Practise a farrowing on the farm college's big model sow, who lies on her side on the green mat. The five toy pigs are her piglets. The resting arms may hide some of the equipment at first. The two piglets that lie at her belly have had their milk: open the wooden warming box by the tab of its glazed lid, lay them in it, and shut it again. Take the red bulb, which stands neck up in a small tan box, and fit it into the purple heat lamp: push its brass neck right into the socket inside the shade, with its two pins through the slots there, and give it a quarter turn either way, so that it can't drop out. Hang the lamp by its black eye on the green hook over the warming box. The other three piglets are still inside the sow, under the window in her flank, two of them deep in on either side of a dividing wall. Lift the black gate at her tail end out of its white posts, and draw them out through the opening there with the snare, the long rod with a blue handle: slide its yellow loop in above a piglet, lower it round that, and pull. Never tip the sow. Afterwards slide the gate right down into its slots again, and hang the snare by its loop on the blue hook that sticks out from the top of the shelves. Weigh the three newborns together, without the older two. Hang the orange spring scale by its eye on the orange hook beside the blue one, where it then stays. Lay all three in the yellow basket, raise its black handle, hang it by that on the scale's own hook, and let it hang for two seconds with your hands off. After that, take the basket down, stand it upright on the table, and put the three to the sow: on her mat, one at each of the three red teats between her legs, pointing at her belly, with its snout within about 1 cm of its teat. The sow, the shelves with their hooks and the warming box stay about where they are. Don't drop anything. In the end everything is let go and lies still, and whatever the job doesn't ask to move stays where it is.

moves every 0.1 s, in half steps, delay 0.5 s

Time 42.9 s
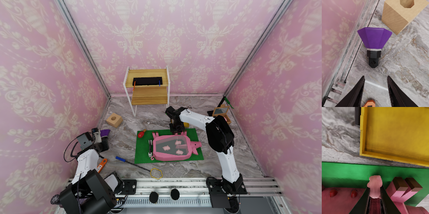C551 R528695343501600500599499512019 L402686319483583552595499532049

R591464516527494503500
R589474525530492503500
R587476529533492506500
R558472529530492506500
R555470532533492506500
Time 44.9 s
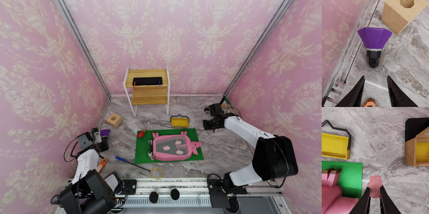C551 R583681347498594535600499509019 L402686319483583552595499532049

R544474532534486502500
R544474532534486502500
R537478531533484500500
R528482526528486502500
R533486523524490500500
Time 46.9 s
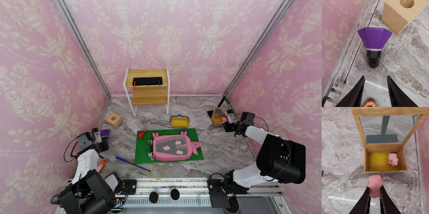C551 R618684352492578562599501511019 L402686319483583552595499532049

R499484510511494500500
R499484510511494500500
R499484510511494500500
R499484510511494500500
R499484510511494500500
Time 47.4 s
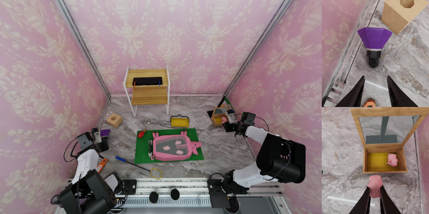C551 R618684353492577563599501512019 L402686319483583552595499532049

R499484510511494500500
R500486508510496498500
R497490506507496498500
R499492501
R499494501
R500494500
R500494500
R500494500
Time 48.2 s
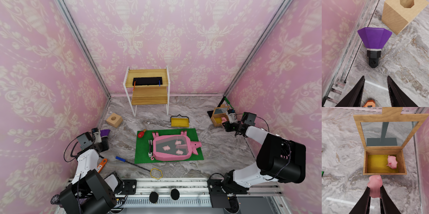C551 R618683354490575565599501513019 L402686319483583552595499532049

R500494500
R500494500
R500494500
R500494500
R500494500
R500494500
R500496511
R500498524
R497502544
R500504565
R497512574
R497518571
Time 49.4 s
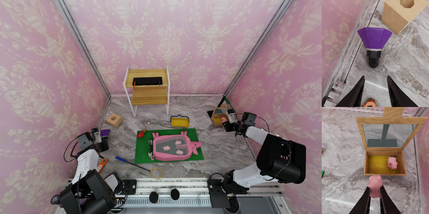C551 R618683354490574566599501514019 L402686319483583552595499532049

R499528554
R502534545497506500500
R503534538499506499500
R503532535500506500500
R503524532
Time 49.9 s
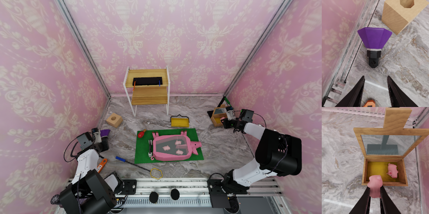C551 R617683361489574567599501516019 L402686319483583552595499532049

R503520530
R504512525500504497516
R502506521500504497516
R502504518500504497510
R503506517
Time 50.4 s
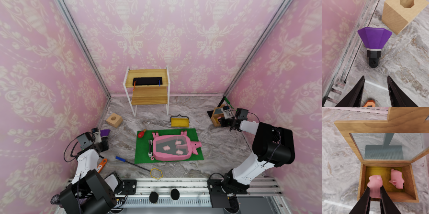C551 R617689366488574566599502516019 L402686319483583552595499532049

R502506515
R501508514
R502494507
R503482500
R505462480
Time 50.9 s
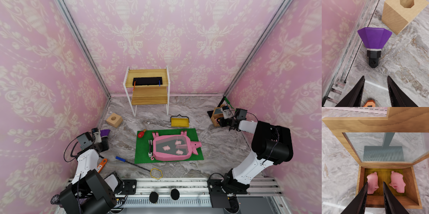C551 R617691368488574567599502516034 L402686319483583552595499532049

R508440461
R509440437500506497500
R508462415497508500500
R502492412492506503500
R486504433494518503495
R474504454500530500495
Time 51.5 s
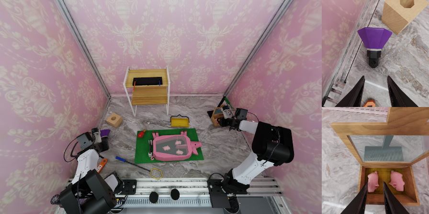C551 R617687367489573567599501515034 L402686319483583552595499532049

R468500473507542498495
R470492491513552495495
R483486506517560494495
R491484513518566492495
R498482523521570492495
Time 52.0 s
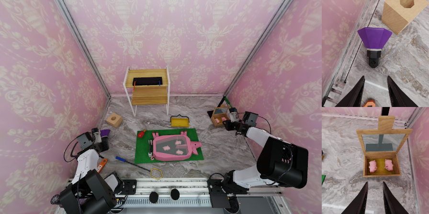C551 R618679353494572569600499509032 L402686319483583552595499532049

R501480528522572491495
R504480537524574492495
R507486542521574492495
R508476551524574492495
R508466556528574490495
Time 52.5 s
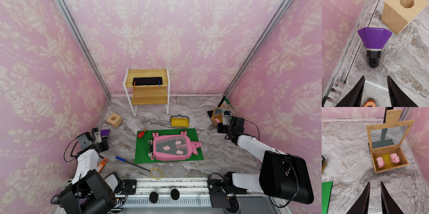C551 R607679350511568572599497487023 L402686319483583552595499532049

R505468551526570489495
R506478541521566489495
R507486539515556490495
R509490541512548490495
R512492546510540490495
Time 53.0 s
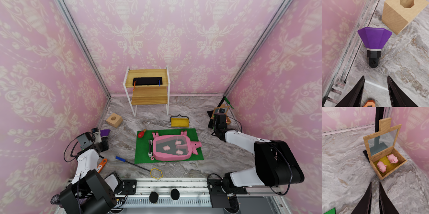C551 R602679358538561570589495455014 L402686319483583552595499532049

R510496548507532490500
R510498531503522491500
R508500527501518490500
R508502524498516490500
R508502529498514490509
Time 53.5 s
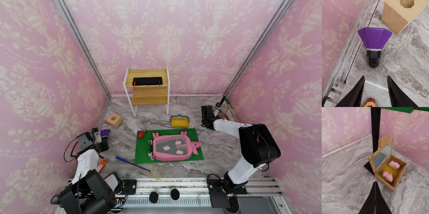C551 R599675370558552562573500431001 L402686319483583552595499532049

R508504518498512490500
R510506512498512490500
R510504512498512490500
R510504515498512490500
R510504515498512490500
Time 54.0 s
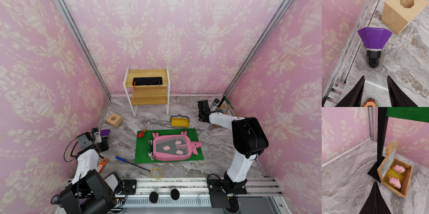C551 R599674379563550559567502426000 L402686319483583552595499532049

R509504514498512490500
R510504515498512490500
R510506510498512490500
R511506502498512490500
R513506498498512490500
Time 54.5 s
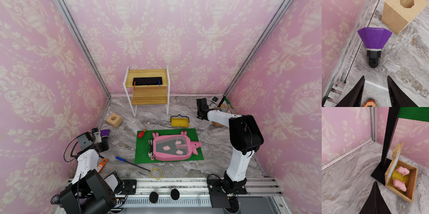C551 R599674383564550558566502425000 L402686319483583552595499532049

R513506498500510492500
R513506498500510492500
R513504498500510492500
R513504498500510492500
R513504498500510492500
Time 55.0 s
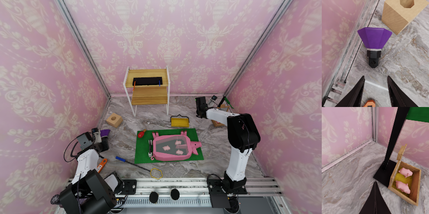C551 R598674386564550558566502425000 L402686319483583552595499532049

R513506498500510492500
R513504498500510492500
R510504498498510493500
R508500500500508494500
R508500500500508494500
R508502497500508494500
R508502497500508494500
R510502498498508493500
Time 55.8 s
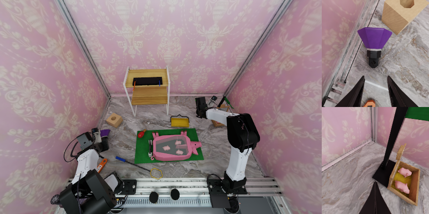C551 R599675385566550557565501424000 L402686319483583552595499532049

R508504497498508493500
R507502498498506493500
R507504498498506493500
R507504498498506493500
R507504498498506493500
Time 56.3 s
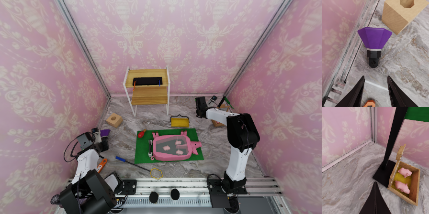C551 R599674385566549557565501424000 L402686319483583552595499532049

R521506503498506493490 L493510507500504500500
R536508509498506493500 L488520516500506500500
R560512518500506494500 L481530526501510501500
R577512525501504496500 L477530536506512503500
R564502505 L476524541509510505500
R540492483 L480520542509508505500
R519492453 L483512539510508507500
R513478433 L489510536510506507500
R516478427 L490506532509506505500
R517486429 L493506529507504504500
